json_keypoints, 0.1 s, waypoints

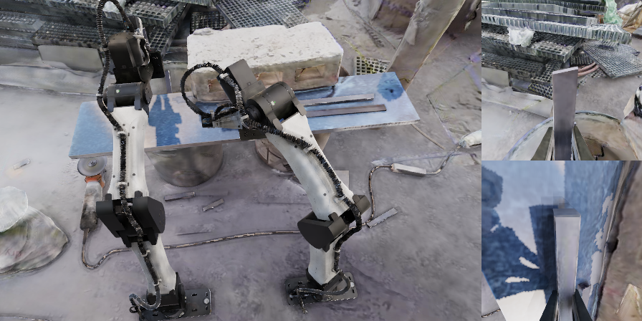R 371 -46 367, 62 -1 -79, 79 1 62, 13. L 576 211 430, 96 1 -29, 1 -100 0, 17. Camera -96 10 920, 53 -3 -85, -10 -99 -2
{"right": {"points": [296.8, -44.8, 461.3, 358.1, -46.0, 356.9, 384.1, -45.6, 377.3]}, "left": {"points": [461.0, 209.2, 464.4, 576.1, 192.3, 429.7, 575.6, 229.2, 429.8]}}

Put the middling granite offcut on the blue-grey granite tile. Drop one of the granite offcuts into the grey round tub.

{"right": {"points": [293.6, -46.1, 464.4, 362.0, -46.5, 365.3, 377.5, -46.3, 378.0]}, "left": {"points": [461.3, 210.8, 462.4, 575.8, 201.5, 426.1, 575.6, 221.5, 426.1]}}
